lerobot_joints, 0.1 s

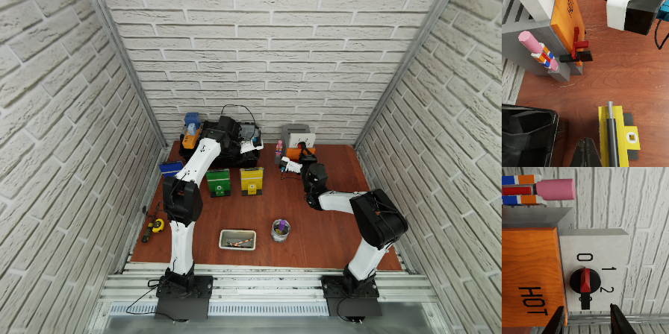R joints 23 104 49 56 22 -90, 491 -170 221, 100 1 1, -1 -1 100, 38. L joints -17 122 119 -56 36 64, 467 60 221, 23 -69 -69, -97 -8 -25, 0. Camera -117 68 885, 62 0 -78, 0 -100 1
{"right_j1.pos": 22.7, "right_j2.pos": 103.9, "right_j3.pos": 49.3, "right_j4.pos": 55.9, "right_j5.pos": 22.1, "right_j6.pos": -90.3, "right_grip.pos": 41, "left_j1.pos": -16.5, "left_j2.pos": 121.7, "left_j3.pos": 119.0, "left_j4.pos": -55.8, "left_j5.pos": 36.1, "left_j6.pos": 64.4, "left_grip.pos": 0}

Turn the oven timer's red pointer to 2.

{"right_j1.pos": 22.0, "right_j2.pos": 105.2, "right_j3.pos": 50.8, "right_j4.pos": 55.1, "right_j5.pos": 21.5, "right_j6.pos": -91.1, "right_grip.pos": 41, "left_j1.pos": -16.5, "left_j2.pos": 121.7, "left_j3.pos": 119.0, "left_j4.pos": -55.8, "left_j5.pos": 36.1, "left_j6.pos": 64.4, "left_grip.pos": 0}
